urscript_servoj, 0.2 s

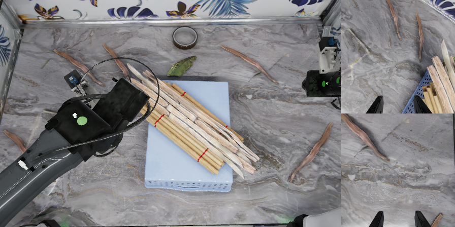R joints -13 94 77 -45 -6 -12, 400 -383 154, 47 0 -88, 0 -100 0, 37. L joints -42 82 77 -63 -37 -72, 302 173 227, 62 25 -75, 55 -82 18, 37. Camera 11 12 838, 41 0 -91, -1 -100 -1
servoj([-0.2338, 1.6430, 1.3472, -0.7779, -0.1063, -0.2104]) # right
rq_move(156) # right
servoj([-0.7302, 1.4351, 1.3472, -1.0920, -0.6412, -1.2498]) # left
rq_move(155) # left

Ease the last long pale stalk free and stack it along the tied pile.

servoj([-0.7255, 1.4265, 1.3469, -1.0747, -0.6214, -1.2541]) # left
rq_move(154) # left
